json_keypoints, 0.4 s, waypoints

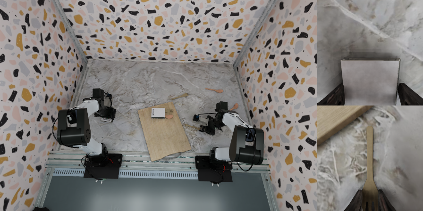R 198 -258 15, 11 40 -91, 96 -29 -1, 24. L 277 322 15, 24 -5 -97, -16 -99 1, 71. Camera -190 14 960, 50 -1 -87, 2 -100 2
{"right": {"points": [184.9, -305.7, 124.4, 176.9, -251.3, 15.5, 219.4, -264.1, 15.0]}, "left": {"points": [247.9, 327.6, 131.1, 269.4, 277.0, 15.0, 284.5, 367.1, 14.5]}}

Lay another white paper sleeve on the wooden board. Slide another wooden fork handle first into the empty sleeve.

{"right": {"points": [184.7, -305.7, 124.4, 183.7, -253.3, 15.3, 212.6, -262.1, 15.1]}, "left": {"points": [245.2, 322.7, 150.0, 266.4, 275.3, 33.9, 281.2, 358.5, 33.4]}}
